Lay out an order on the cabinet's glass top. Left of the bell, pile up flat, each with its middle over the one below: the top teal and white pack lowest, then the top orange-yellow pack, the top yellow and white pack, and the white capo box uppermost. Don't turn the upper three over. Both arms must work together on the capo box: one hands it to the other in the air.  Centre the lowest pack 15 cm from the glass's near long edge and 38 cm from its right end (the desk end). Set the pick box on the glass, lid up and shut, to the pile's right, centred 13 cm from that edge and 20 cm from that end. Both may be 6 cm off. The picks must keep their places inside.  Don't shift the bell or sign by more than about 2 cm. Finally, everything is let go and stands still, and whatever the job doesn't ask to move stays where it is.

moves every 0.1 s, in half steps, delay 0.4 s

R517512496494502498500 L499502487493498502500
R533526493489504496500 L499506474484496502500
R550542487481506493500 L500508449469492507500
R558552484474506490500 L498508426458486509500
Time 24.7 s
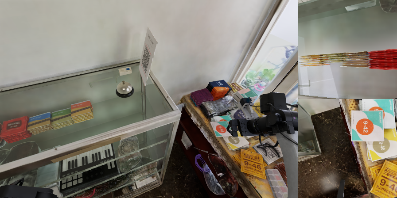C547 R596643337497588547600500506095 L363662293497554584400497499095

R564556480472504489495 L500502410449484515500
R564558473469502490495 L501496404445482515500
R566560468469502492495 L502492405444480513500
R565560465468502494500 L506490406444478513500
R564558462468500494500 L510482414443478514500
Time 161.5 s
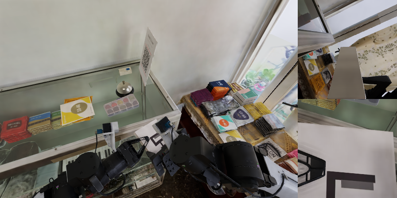C547 R506614305447558562575498566094 L496611308576503565530410470017

R554480482516516515500 L440474539467474507490
R547480490512516513500 L457508528468480511490
R550482493512518513500 L452526529467478513490
R553482495512520513500 L447532531465474512490
R543490493509516510500 L454528530472476511490
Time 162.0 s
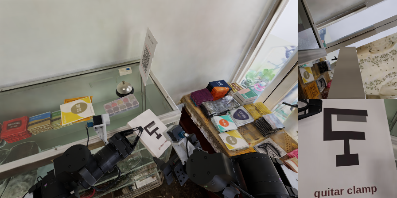C547 R511611300444549567575497566094 L490600312570501571528408474017

R545490496509516510500 L444520528474472505490
R548492497510518508500 L437520529474468505490
R542500497507514503500 L444520528479470505490
R532502501506512500500 L439516530482466502490
R523506507503510497500 L433522530482464502490
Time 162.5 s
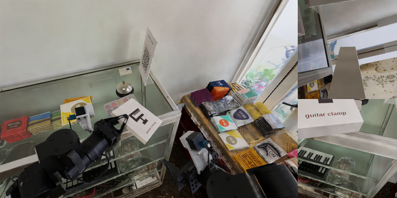C547 R518607296445539574580499560094 L480595318558511580531405490017

R518508505502506494500 L442520527484468502490
R515510501502502494500 L435514529487464499490
R513508501 L431514529488462498490
R509506499 L443518525487468499490
R506502500 L439516526490464498490
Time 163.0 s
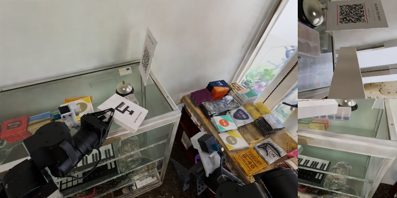C547 R522606296448535578583501555094 L468593323542515590529404503017

R504502500 L434518526491462496490
L419520533491454495490
L412518535491452495490
L417522532492454493490
L420522529493456491490
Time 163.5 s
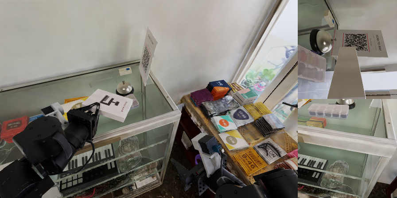C547 R524607296449535579584498555094 L456591327524516596524403510017

L423526528492458488490
L425530529490460488490
L431540529486462486490
L435546529485466483490
L439554524480468479490
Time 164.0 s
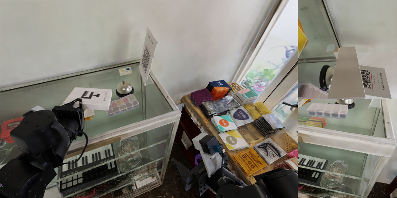C547 R524607296449535579584498555094 L440592331496517598515403517017

L443558519478472479490
L463552512479482481490
L481554505482490485490
L491556501485494488490
L492558499485496490490
